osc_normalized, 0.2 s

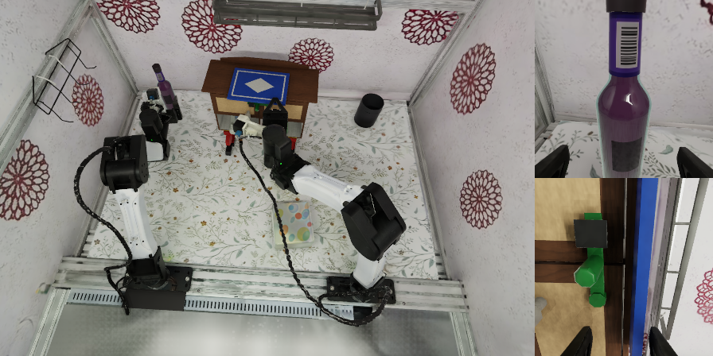R 453 -19 276, 100 4 -1, 1 0 100, 44. L 611 392 104, 99 12 -7, 12 -99 0, 83. Camera -122 -21 935, 46 1 -89, 5 -100 1

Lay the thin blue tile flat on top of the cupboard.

[-0.053, -0.004, -0.003, 0.001, 0.002, -0.002, 0.15, 0.000, 0.000, 0.000, 0.000, 0.000, 0.000, -0.80]
